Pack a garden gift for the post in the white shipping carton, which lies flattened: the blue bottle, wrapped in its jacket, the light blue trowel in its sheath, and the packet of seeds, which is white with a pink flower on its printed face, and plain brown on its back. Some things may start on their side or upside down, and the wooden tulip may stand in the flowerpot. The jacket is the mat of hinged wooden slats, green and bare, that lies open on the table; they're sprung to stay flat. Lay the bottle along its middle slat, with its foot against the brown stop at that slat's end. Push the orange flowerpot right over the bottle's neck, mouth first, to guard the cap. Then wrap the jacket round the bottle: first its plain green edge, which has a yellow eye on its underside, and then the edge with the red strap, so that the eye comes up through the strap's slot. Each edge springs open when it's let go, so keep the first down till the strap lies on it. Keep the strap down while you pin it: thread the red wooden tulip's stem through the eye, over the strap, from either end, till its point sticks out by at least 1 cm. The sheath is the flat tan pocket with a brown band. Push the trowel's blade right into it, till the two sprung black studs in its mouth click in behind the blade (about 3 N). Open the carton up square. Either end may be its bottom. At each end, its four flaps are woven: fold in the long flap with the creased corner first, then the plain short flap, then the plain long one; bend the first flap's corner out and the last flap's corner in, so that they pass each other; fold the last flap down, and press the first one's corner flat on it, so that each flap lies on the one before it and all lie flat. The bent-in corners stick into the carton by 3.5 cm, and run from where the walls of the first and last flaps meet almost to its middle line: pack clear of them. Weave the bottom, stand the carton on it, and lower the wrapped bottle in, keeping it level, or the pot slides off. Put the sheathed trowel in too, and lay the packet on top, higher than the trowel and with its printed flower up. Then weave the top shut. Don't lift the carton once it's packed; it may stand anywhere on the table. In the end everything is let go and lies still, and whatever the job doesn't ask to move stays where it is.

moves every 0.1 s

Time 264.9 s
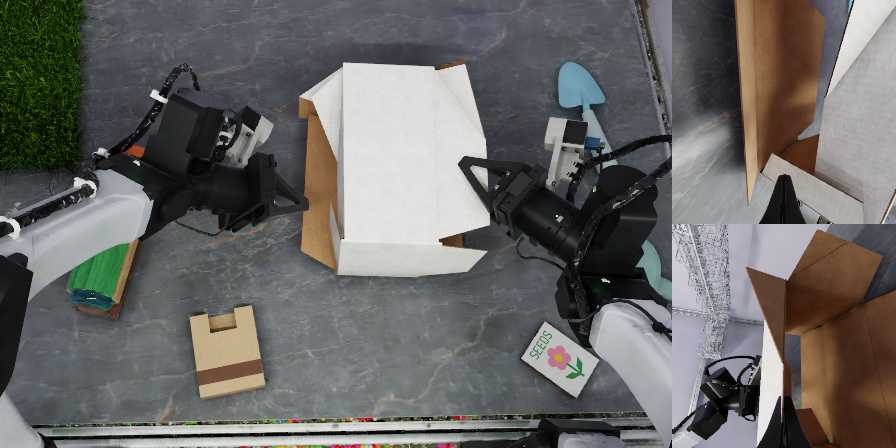C569 R549672341433525570535594501003 L501692335582557508557418504000

L479517518497510505500
L480524517496510505500
L482529513497508505500
L485529508499507505500
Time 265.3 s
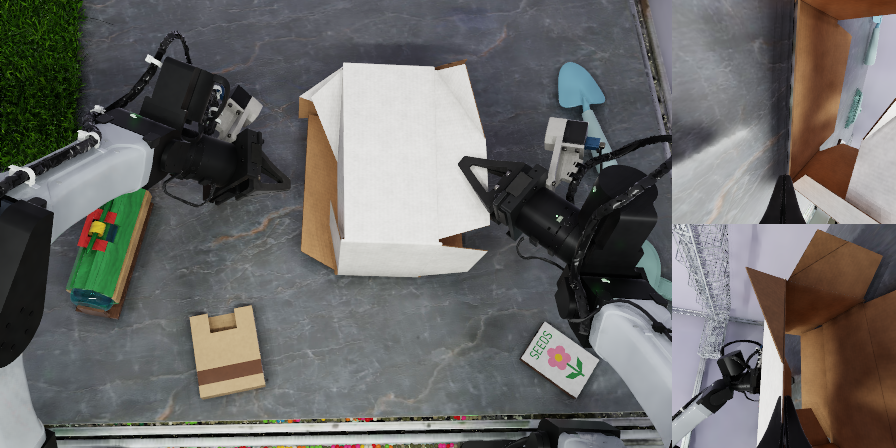C569 R549672341433525570535594501003 L495700344577563503563423502000

L490528502499506505500
L493521502500505504500
L496517499500503501500
L498514497
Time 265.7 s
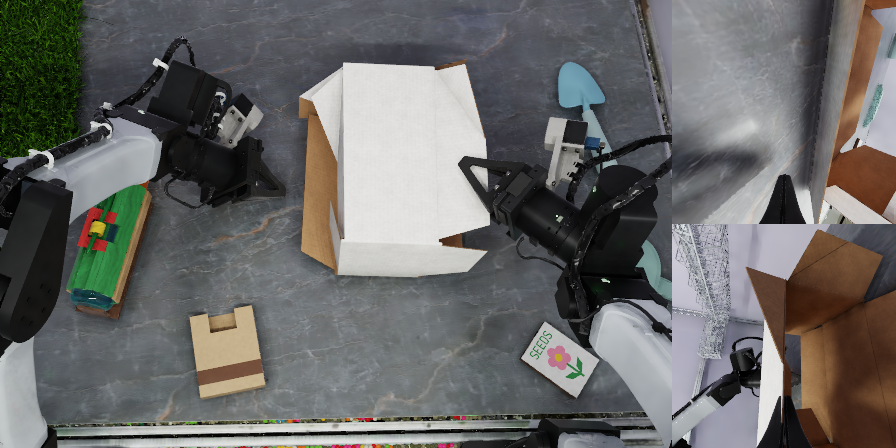C569 R549672341433525570535594501003 L494706345574567499567426500000

L499514495500502498500
L500515494499502498500
L500514493499501498500
L500504495500501497500
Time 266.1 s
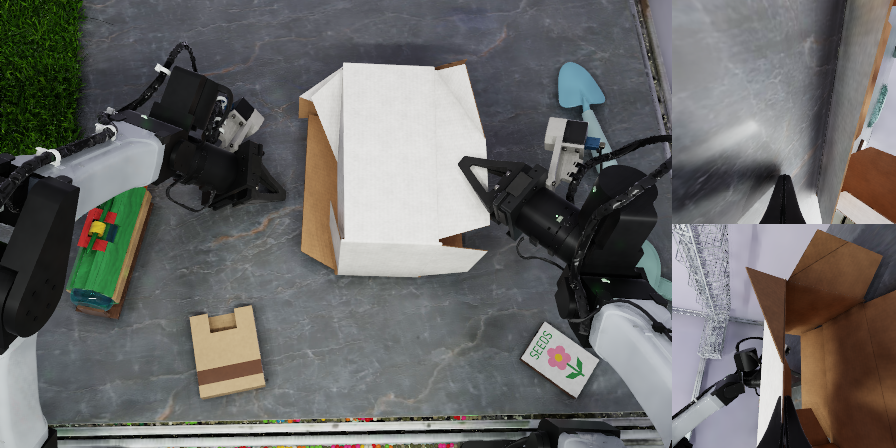C569 R549672341433525570535594501003 L494709344574567499567426499000

L501495497501501497500
L501493499501501497500
L501493498501501497500
L501493498501501497500
L502493498501501497500
L502493498501501497500
L501493498501501497500
L501493499501501497500
L501493498501501497500
L501493498501501497500
L501493498501501497500
L501493498501501497500
L502493498501501497500
L502493498501501497500
L501493498501501497500
L501494498500501497500
L501493498500501497500
L501494498500501497500
L501494498
L501494498
L501494498
L501494498
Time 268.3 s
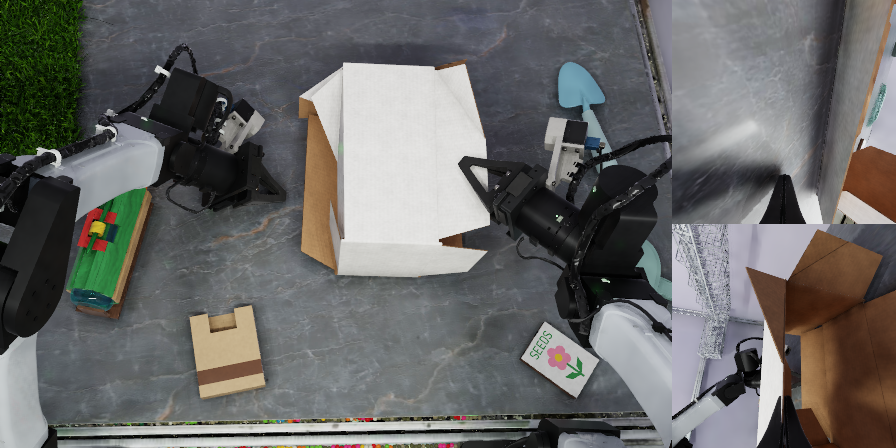C569 R549672341433525570535594501003 L494709344575566498566425499000

L501495498
L500495499
L499496499
L499496500
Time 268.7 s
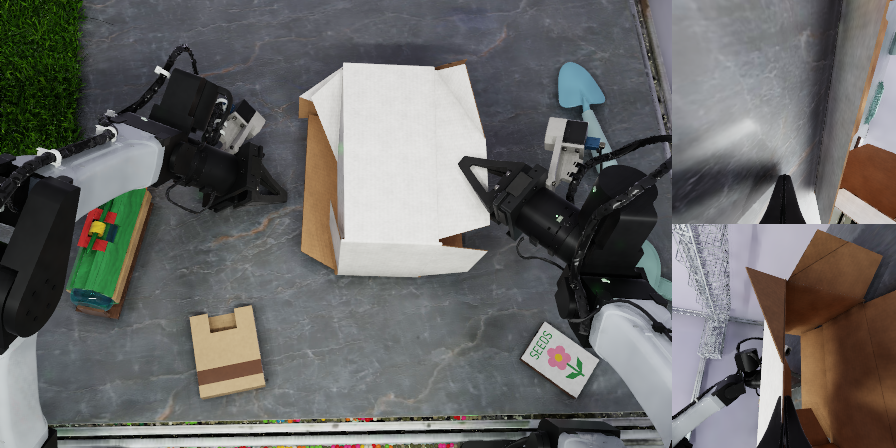C569 R549672341433525570535594501003 L494709344576565498565424499000

L499496500
L499496500
L499496500
L507496500
L516496501
L523494501
L528494501
L529490503
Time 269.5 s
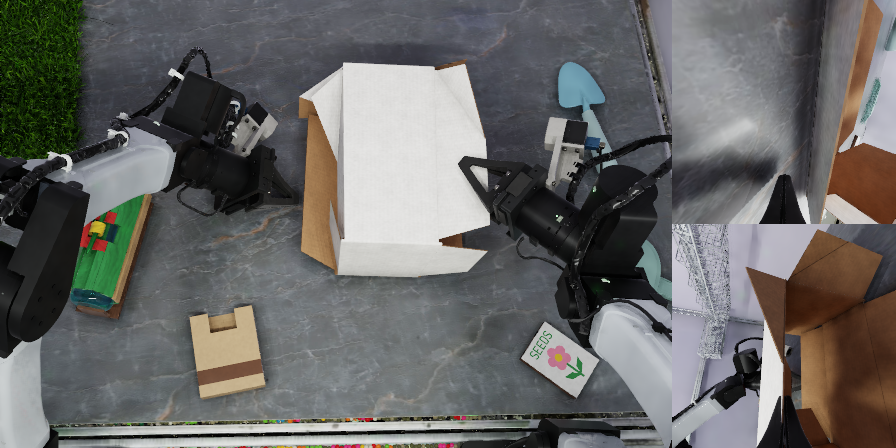C569 R549672341433525570535594501003 L500708342577564496564423498000

L526487506
L523486508501497501500
L521486507501497502500
L521487506501497502500
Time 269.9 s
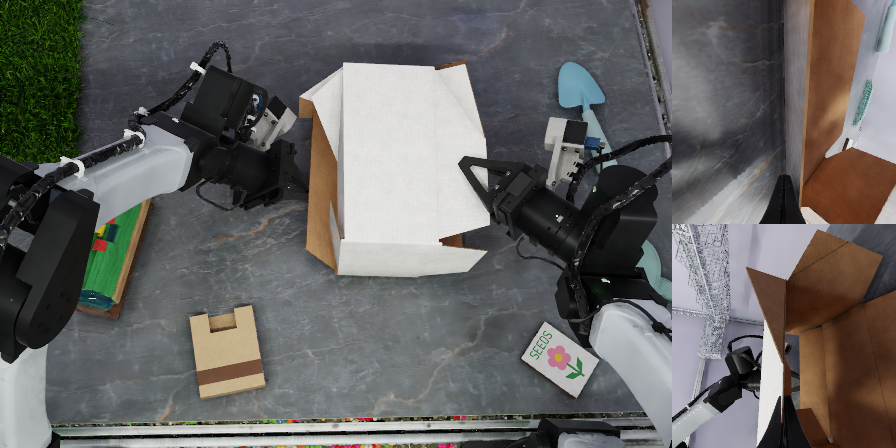C569 R549672341433525570535594501003 L506704343577564497564423498000

L520488505
L517491504
L514492504
L514492504
